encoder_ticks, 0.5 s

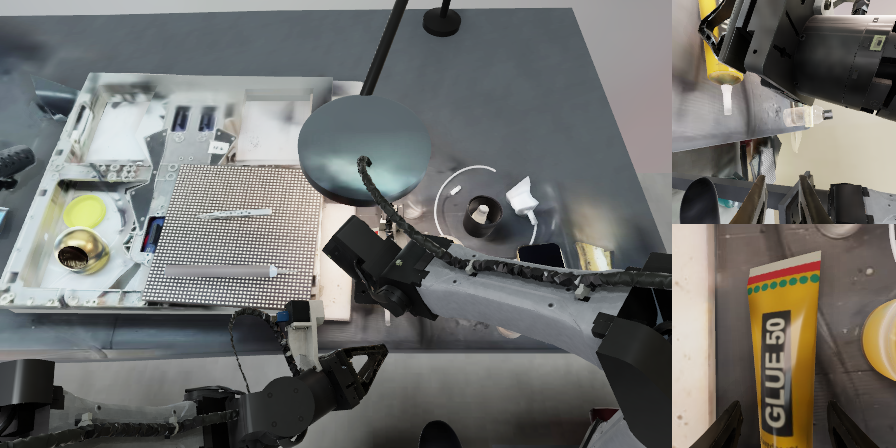R joints 51 104 62 -33 21 51, 278 -62 33, 43 -3 -90, -5 -100 1, 60. L joints -76 89 18 51 -21 -80, 145 -35 92, 55 -77 -32, -7 -42 90, 24. Camera -1 4 710, 49 2 -87, 1 -100 -2
2624,3232,2757,1674,2281,2625,60,1180,3058,2256,2624,1812,1138,24

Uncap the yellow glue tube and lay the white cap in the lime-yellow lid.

2615,3246,2740,1715,2271,2608,60,1180,3058,2256,2624,1812,1138,24
